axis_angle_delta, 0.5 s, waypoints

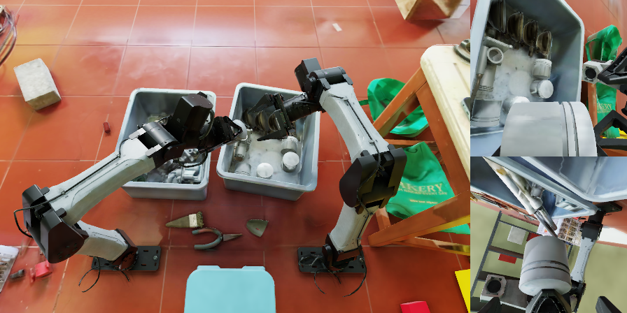R 312 -72 276, -17 88 -45, -89 -33 -32, 77. L 292 -3 261, 46 -63 -62, -1 -71 71, 53. Camera -121 -12 903, 47 0 -88, 1 -100 1

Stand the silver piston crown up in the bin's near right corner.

right position: -0.2 0.2 1.0; rotation: 1.00 0.04 0.00 1.6; gripper: 7.9
left position: 0.0 -0.1 0.0; rotation: -0.83 -0.32 -0.47 0.1; gripper: 1.2
